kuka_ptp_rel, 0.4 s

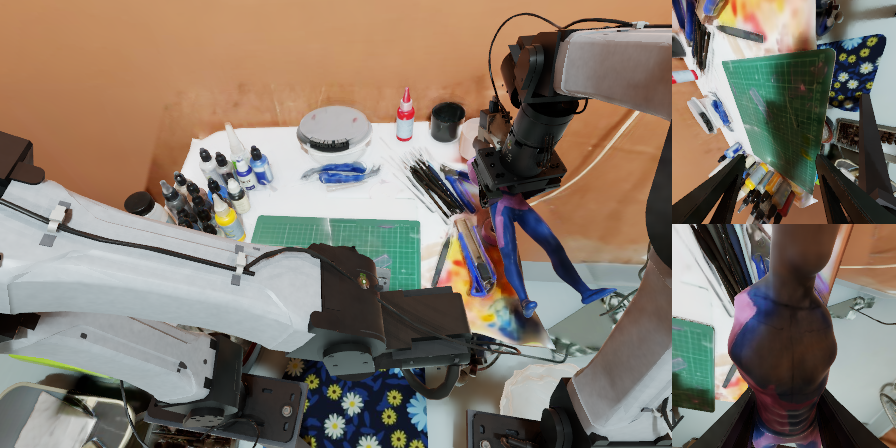R joints 9 104 76 -58 -1 -10, 338 -151 83, 7 3 -100, 33 -95 0, 55. L joints -77 73 38 -52 -35 14, 135 47 77, 56 9 -82, -83 3 -56, 74. Camera -79 -3 569, 57 17 -81, 17 -98 -9

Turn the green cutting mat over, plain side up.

R: GRIP(30.1)
L: PTP_REL {A1 -14.87, A2 15.10, A3 -2.43, A4 -0.21, A5 -5.71, A6 -22.80}
L: GRIP(72.8)
